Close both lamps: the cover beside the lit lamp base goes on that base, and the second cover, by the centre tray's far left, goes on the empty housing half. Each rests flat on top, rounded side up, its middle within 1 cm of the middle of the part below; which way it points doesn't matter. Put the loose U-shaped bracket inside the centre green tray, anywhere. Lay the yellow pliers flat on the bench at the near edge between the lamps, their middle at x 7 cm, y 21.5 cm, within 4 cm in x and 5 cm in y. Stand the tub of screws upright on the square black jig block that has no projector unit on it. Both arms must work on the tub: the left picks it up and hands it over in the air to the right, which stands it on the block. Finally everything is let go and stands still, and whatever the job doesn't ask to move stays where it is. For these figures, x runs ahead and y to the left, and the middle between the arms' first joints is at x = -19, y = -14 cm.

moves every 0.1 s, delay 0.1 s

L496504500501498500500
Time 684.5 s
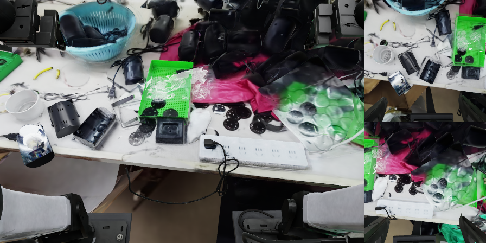C554 R571571344501589545600499500092 L430565339503586551600499497092

L492508501502496500500
L486516501504491500500
L479520500506487500500
L474525498507483499500
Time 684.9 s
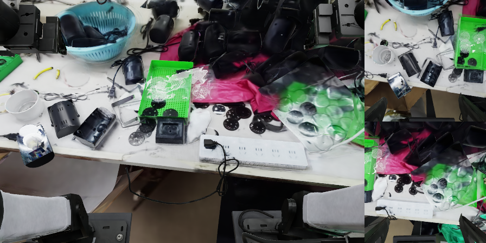C554 R571571344501589545600499500092 L426572341499584555600498504092

L471528498508481499500
L476523497506484499500
L477524497505484499500
L477522499506485499500
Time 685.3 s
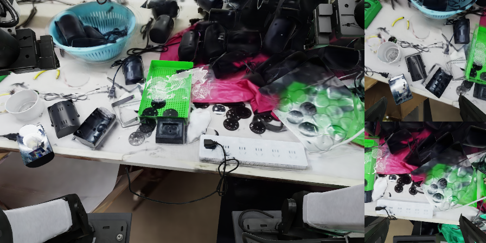C554 R571571344501589545600499500092 L419580341491580559598497519092

L477522498506485499500
L484513497504489499500
L487510497504490499500
L487508499504491500500
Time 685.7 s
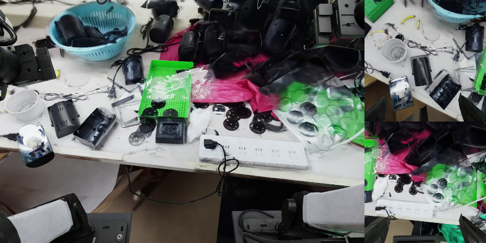C554 R571571344501589545600499500092 L414587340485578561595495530092

L486509498504491500500
L487508498503492500500
L489505498503493500500
L491502498503494500500
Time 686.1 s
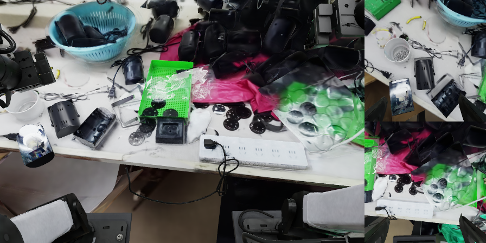C554 R571571344501589545600499500092 L412591340481576562593494536092

L491502498503495501500
L491502499503495501500
L491503499503494501500
L491502498503495500500
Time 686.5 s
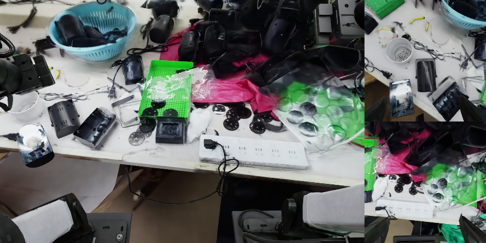C554 R571571344501589545600499500092 L410593340479575563592493539092

L493501498502496500500
L494498498502497501500
L496497499502498501500
L496497499
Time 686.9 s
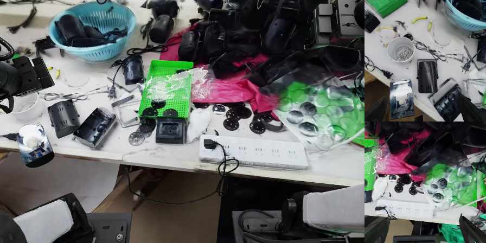C554 R571571344501589545600499500092 L409594340478575562591493541092

L496496499
L497496499
L497497499
L498498499
hold
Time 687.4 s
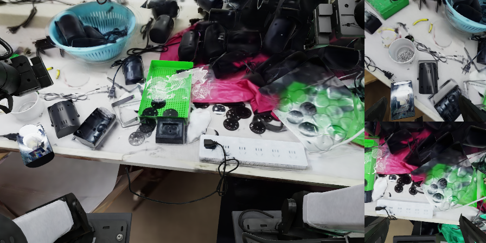C554 R571571344501589545600499500092 L409593340476574563590493542092

hold
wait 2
L500505504499500499500
L501510508497501499500
L500521515494501498500
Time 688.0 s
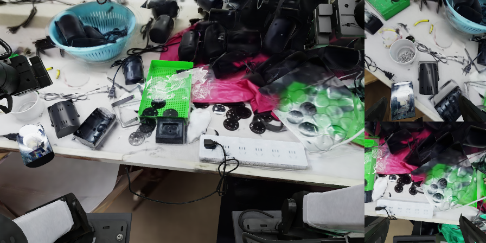C554 R571571344501589545600499500092 L408594341476574562590493543092

L500531520491501496500
L501537524489501496500
L502537526488501496500
L501531526490501497500
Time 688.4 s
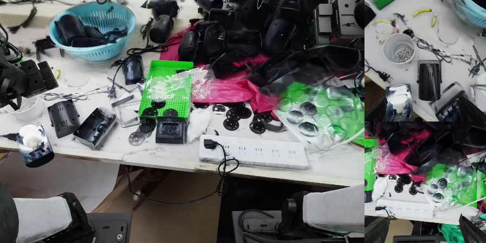C554 R571571344501589545600499500092 L407608347480584551589494544092

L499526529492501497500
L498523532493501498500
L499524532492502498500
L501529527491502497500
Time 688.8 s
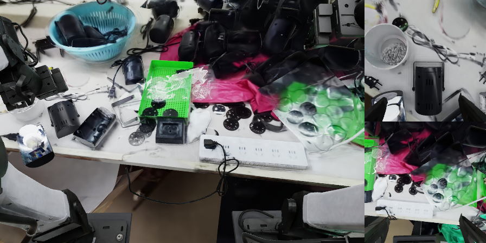C554 R571571344501589545600499500092 L406617353483589543589495545092

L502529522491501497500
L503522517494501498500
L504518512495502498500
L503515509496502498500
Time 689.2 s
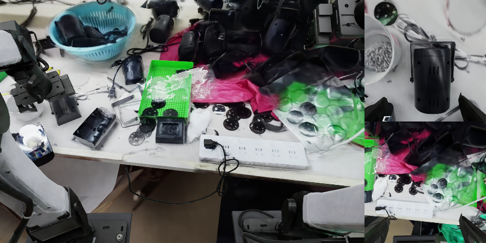C554 R571571344501589545600499500092 L406627356487593533589496546092

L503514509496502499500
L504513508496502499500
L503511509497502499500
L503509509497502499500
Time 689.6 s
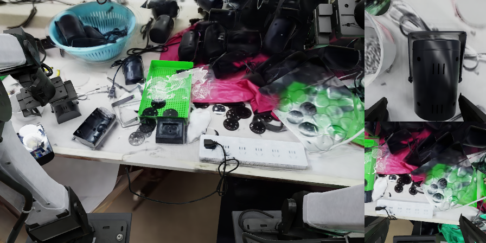C554 R571571344501589545600499500092 L406632356489595528589497546092

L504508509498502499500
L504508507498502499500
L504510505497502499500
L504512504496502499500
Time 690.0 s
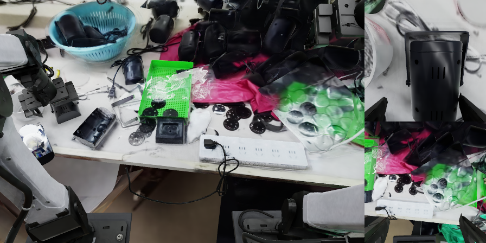C554 R571571344501589545600499500092 L406633356490596528589496546092

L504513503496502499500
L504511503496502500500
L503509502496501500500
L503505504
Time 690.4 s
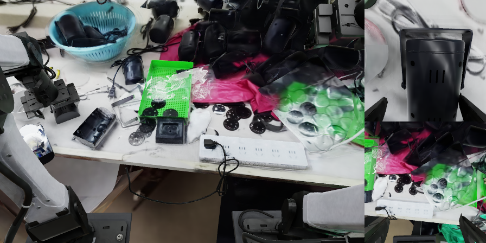C554 R571571344501589545600499500092 L406636356490596525589497546092

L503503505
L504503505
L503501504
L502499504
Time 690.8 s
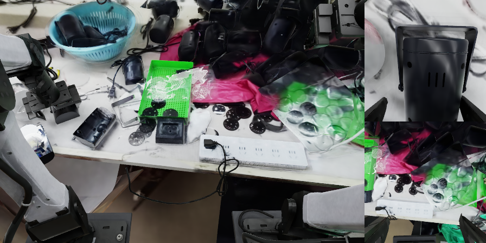C554 R571571344501589545600499500092 L407637357491597524589497545092

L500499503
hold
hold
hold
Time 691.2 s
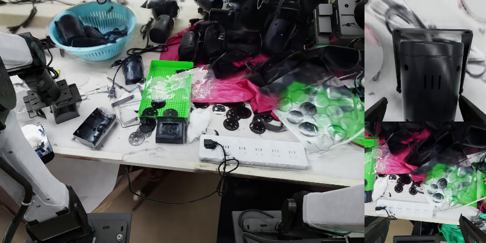C554 R571571344501589545600499500092 L406637357491597524589497545092

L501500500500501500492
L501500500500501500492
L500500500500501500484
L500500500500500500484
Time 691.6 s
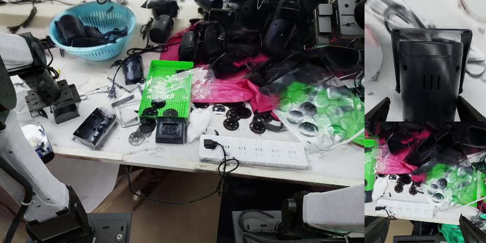C554 R571571344501589545600499500092 L407637357491597524589497545078

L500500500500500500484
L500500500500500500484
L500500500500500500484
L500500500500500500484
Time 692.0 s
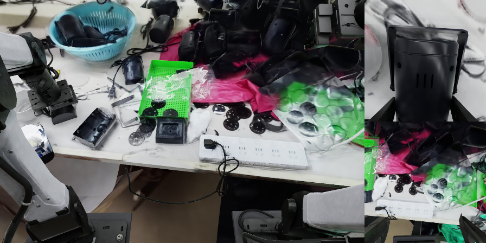C554 R571571344501589545600499500092 L407637357491597524589497545067

L500500500500500500492
L500500500500500500492
L500500500500500500492
hold
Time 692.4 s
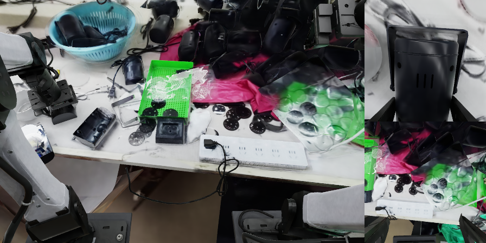C554 R571571344501589545600499500092 L407637357491597524589497545067

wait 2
L500494501502500501490
L499487502504500502490
L498474504508500503490
L498460506512500505490
L496446504515499506490
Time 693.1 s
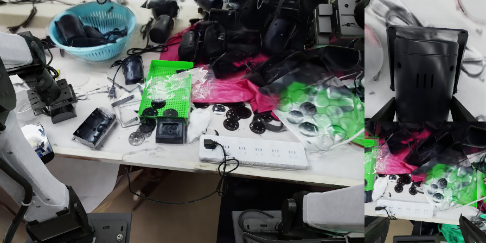C554 R571571344501589545600499500092 L406631359488595530589497545067

L494442499516499507490
L494455482511497505490
L494469466506496503490
L494483457501495501490
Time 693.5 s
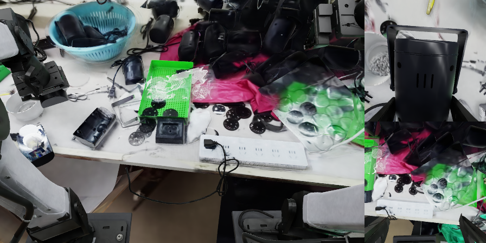C554 R571571344501589545600499500092 L406617356484590541589496545067

L492490455500494501490
L493494454500495501490
L493496452499495501490
L493498452499495501490
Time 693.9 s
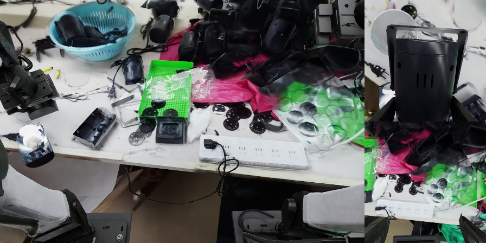C554 R571571344501589545600499500092 L404614342481590538586497551067

L494501453499495501490
L495503454499496501490
L498511462497498499490
L499517471496499497490
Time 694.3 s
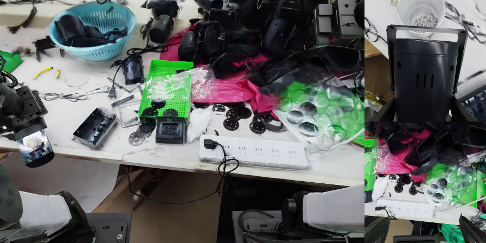C554 R571571344501589545600499500092 L402614328477591535582499557067

L501521477495500495490
L503515484496500496490
L504516489496501496490
L504517493496501495490
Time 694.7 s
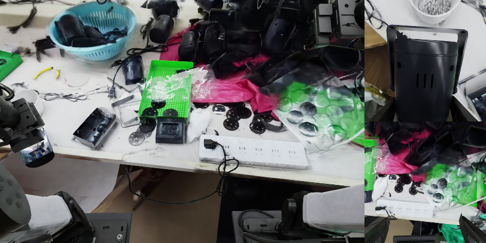C554 R571571344501589545600499500092 L401618324479593531582499557067

L504519492495500494490
L504517493496500495490
L503514493497500496490
L503513493497500496490
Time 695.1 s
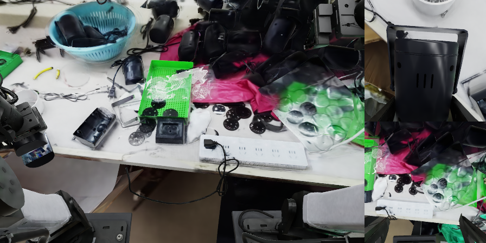C554 R571571344501589545600499500092 L402622323483595526582499557067

L504514493497500496490
L504514493497499496490
L503511494498499496490
L503508495499499497490
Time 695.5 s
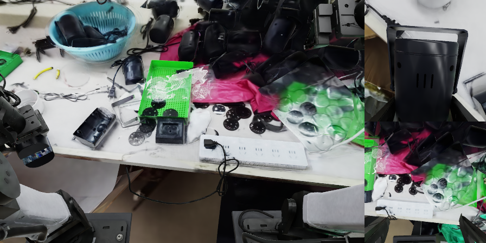C554 R571571344501589545600499500092 L402625323485596523582499557067

L502506495
L502504495
L502504495
L502504495
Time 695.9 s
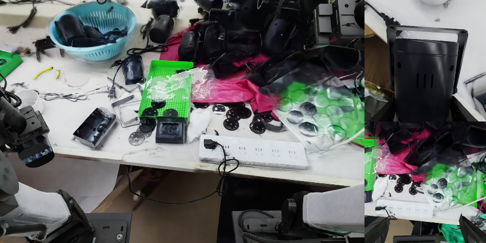C554 R571571344501589545600499500092 L402625322486596522582499557067

L502504496
L502502498
hold
hold
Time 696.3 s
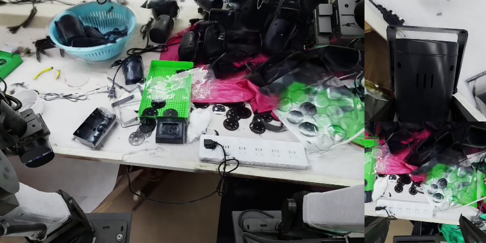C554 R571571344501589545600499500092 L403627321488597522582497558067

hold
hold
hold
hold
hold
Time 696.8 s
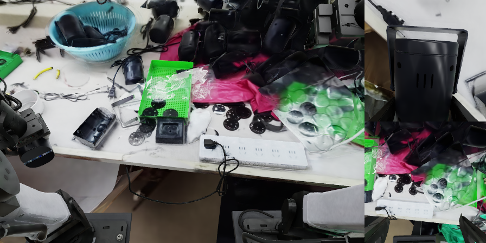C554 R571571344501589545600499500092 L403626321487597522582497558067

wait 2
L500503500
L499506500
L500505499499500500525
L500504499499500500525
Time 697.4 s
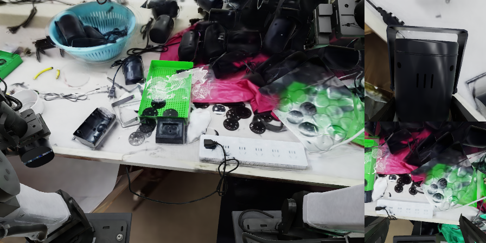C554 R571571344501589545600499500092 L403627322487596523582497558075

L501503499499500500516
L501503499
L501502498
L501502499
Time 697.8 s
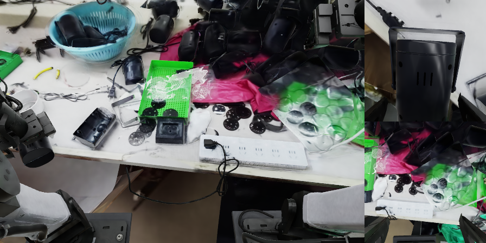C554 R571571344501589545600499500092 L403627322486596524582497558091

L501502499
L501502499
L501502499
hold
L500494500502500501500
L500487501504500503500
L499471504509501507500
L499459506513501510500
L496461519513502509493
L493468531512503507493
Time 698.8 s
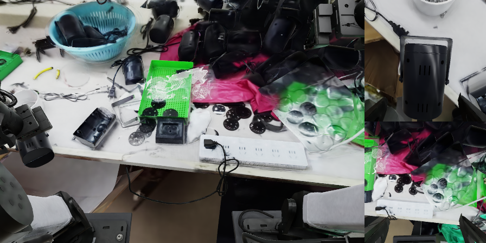C554 R571571344501589545600499500092 L402618322479592534582498557088

L492474537510503504500
L491480542508503502490
L491486546507503501492
L491489550506504500495
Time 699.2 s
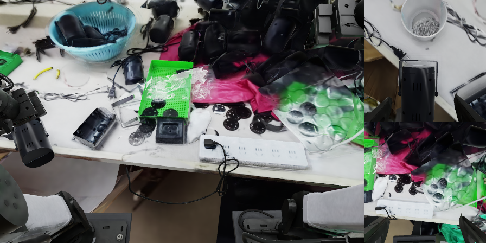C554 R571571344501589545600499500092 L399614334477588541584497553076

L495490538505503499500
L495490539506503499492
L494490544507503499492
L493492551507504499494
